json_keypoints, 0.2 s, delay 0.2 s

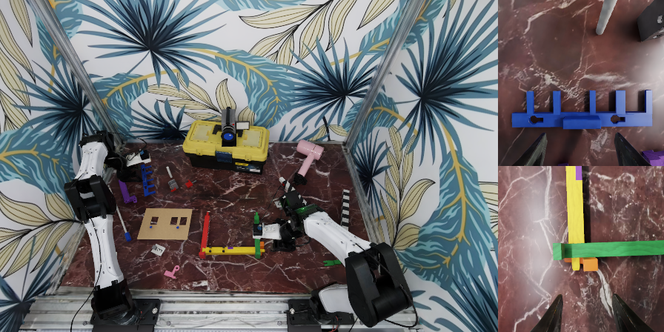R 203 -161 65, 0 41 -91, 100 -1 0, 45. L 510 400 48, 16 -38 -91, -94 -35 -1, 64. Camera -109 -63 898, 62 -1 -79, 0 -100 2
{"right": {"points": [202.9, -209.8, 174.8, 170.7, -160.2, 65.4, 235.7, -160.9, 65.3]}, "left": {"points": [491.2, 446.1, 157.5, 470.5, 385.4, 47.6, 549.5, 414.7, 48.8]}}

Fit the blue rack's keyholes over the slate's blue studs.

{"right": {"points": [203.1, -209.6, 175.0, 170.4, -160.1, 65.6, 235.9, -160.6, 65.4]}, "left": {"points": [491.0, 445.0, 154.6, 468.2, 384.1, 45.3, 547.5, 413.6, 45.1]}}
